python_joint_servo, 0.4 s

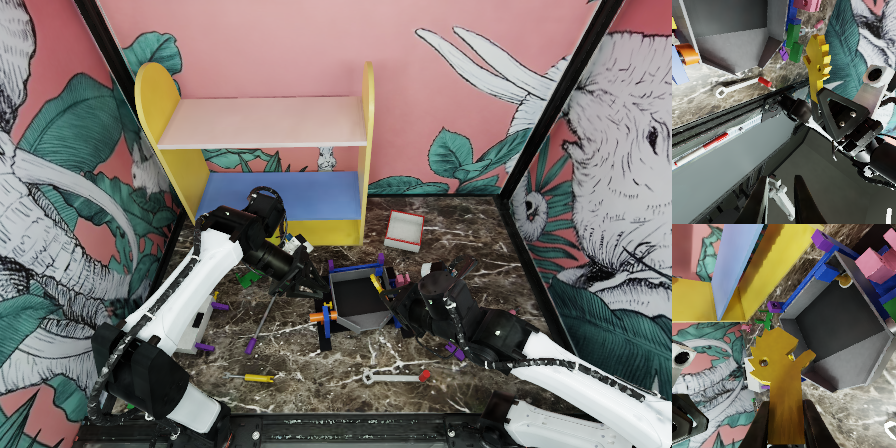R joints 49 55 48 -27 6 82, 221 -74 227, 61 55 -58, -26 -55 -79, 22. L joints -23 89 89 -81 52 -33, 216 68 273, -22 -77 -59, 22 -63 74, 18. Camera -112 36 878, 64 0 -77, -1 -100 0
right.servo_j([0.862, 0.958, 0.830, -0.475, 0.101, 1.424])
right.gripper.move(0.022)
left.servo_j([-0.395, 1.553, 1.549, -1.412, 0.914, -0.583])
left.gripper.move(0.018)

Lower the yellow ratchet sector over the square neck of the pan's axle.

right.servo_j([0.589, 0.901, 0.800, -0.541, -0.197, 1.613])
right.gripper.move(0.000)
left.servo_j([-0.221, 1.385, 1.411, -1.314, 0.720, -0.331])
left.gripper.move(0.017)
